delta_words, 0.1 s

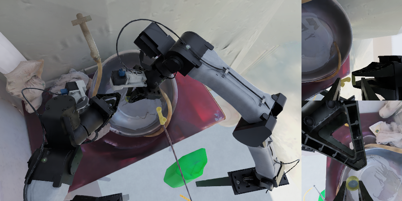R -61 518 252, -64 73 -25, -35 1 94, 20. L -106 505 239, 47 43 77, 48 -86 19, 34. Camera 771, 0 91 42, 100 0 0

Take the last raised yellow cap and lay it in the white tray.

R left 1 down 5 away 1 tipright 1 close 3 L right 1 tipaway 0 open 1
